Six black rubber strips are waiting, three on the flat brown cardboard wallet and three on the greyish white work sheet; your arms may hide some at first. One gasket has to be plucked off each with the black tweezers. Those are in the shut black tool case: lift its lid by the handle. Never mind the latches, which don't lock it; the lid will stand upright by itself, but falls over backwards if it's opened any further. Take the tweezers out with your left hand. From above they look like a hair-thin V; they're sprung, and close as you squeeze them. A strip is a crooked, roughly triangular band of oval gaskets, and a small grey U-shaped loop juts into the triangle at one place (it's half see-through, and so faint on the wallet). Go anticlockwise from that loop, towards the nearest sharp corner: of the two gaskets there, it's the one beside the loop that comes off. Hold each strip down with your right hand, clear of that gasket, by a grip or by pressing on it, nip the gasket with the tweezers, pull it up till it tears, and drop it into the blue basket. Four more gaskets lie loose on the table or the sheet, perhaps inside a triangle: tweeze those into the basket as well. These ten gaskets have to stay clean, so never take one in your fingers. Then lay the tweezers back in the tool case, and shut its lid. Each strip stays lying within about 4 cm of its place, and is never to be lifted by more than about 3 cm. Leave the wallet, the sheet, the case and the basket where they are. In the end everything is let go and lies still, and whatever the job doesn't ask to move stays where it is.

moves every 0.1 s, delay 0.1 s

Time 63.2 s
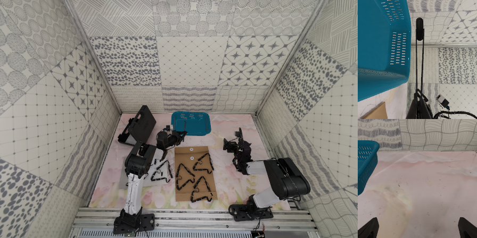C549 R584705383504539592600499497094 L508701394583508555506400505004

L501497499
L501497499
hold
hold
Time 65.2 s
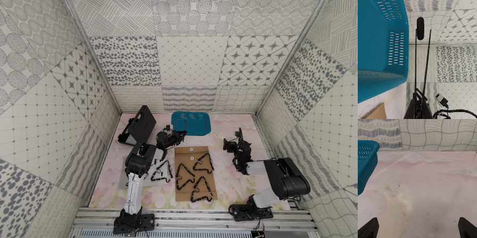C549 R584705383504539592600499497094 L508700394584506554505400503008

hold
L500491500503500505500
L500483500505499509500
L500482500507499518500
L499476500509499524500
L499476502510498531500
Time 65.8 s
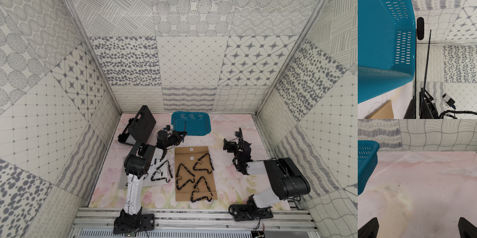C549 R584705383504539592600499497094 L507699394583517553518402503008

L498483501509498535500
L499494498507498539500
L497503495505498541500
L495506494504497542500
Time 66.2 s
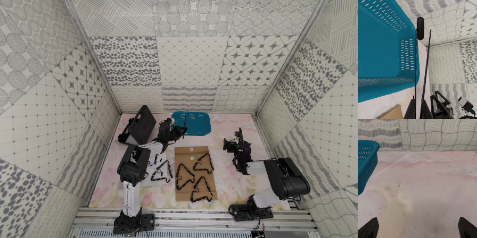C549 R584705383504539592600499497094 L509693396574536557547412495008

L492503494504497542500
L489503493504498542500
L486502492504498543500
L481501489503499543500
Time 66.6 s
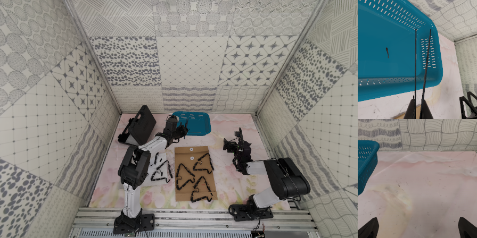C549 R584705383504539592600499497094 L510695395555560558576436493008

L478499486503500543500
L473496484501502543500
L469495482500502544500
L464492480499503544500
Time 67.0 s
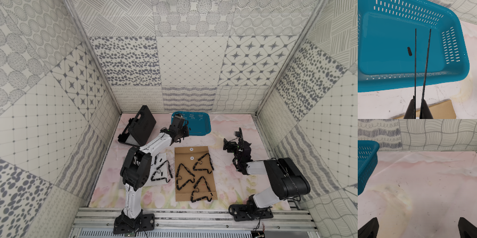C549 R584705383504539592600499497094 L507693393531575559594468490008

L460493477497503544500
L454496474494502544500
L449494474492502544500
L439500473489496540500
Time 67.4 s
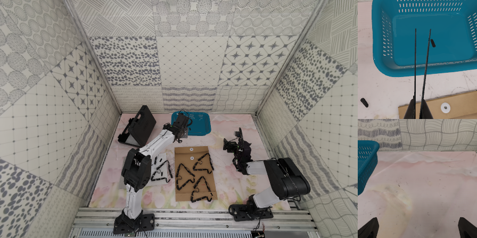C549 R584705383504539592600499497094 L499690388504583556599504487008

L431507473486490537500
L437520475485482522500
L446526480487475509500
L462519484493471496500
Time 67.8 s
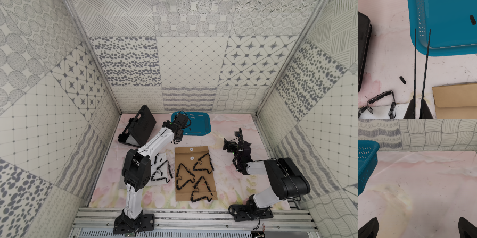C549 R584705383504539592600499497094 L485692383481587546597523497008

L477511485497470487500
L493509480497471482500
L504506477496471478500
L507511472492472478500
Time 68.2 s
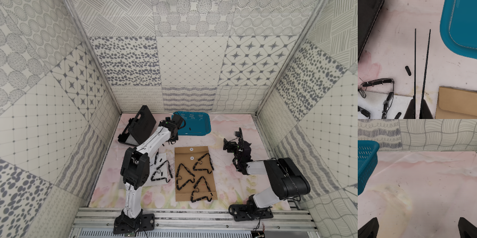C549 R584705383504539592600499497094 L480697381483591537597508524008

L506516468487472479500
L499527467483475484500
L494534468480478488500
L491535473482484494500
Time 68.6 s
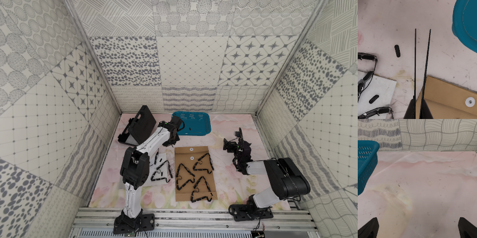C549 R584705383504539592600499497094 L482702376495597524588493546008

L491535476484489498500
L493526480488494501500
L494517483491496502500
L494510486493498503500
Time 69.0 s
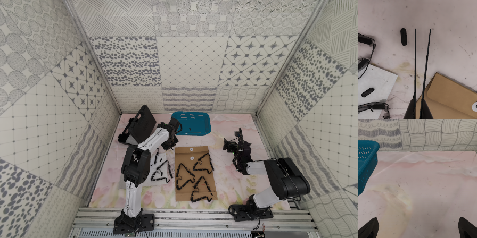C549 R584705383504539592600499497094 L481709373497599515584494554008

L493508487494498504500
L493508488494499504500
L493508488495499504500
L493507490496500504500
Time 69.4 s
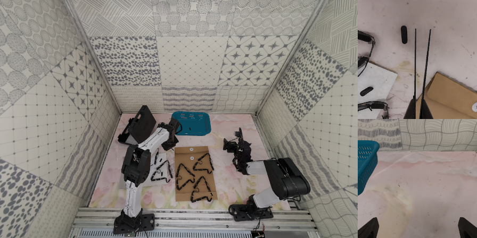C549 R584705383504539592600499497094 L481710372497599513583495555008

L494505492497500503500
L496503495498500502500
L497501498
L498501499
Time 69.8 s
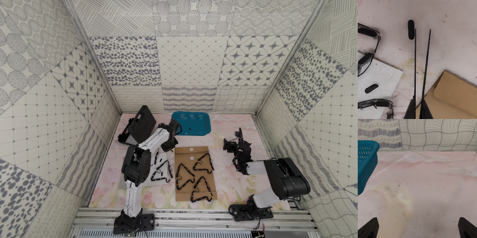C549 R584705383504539592600499497094 L480711370496599510583498555008

hold
hold
hold
L500498502
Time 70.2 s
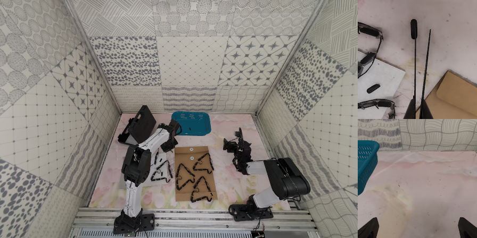C549 R584705383504539592600499497094 L480712370495599510583499555008

L500498501
L500498501
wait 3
L497502499499499501500
L493505497498497502500
L493504498498497502500
L494504497498498501500
L496504497
L498504497
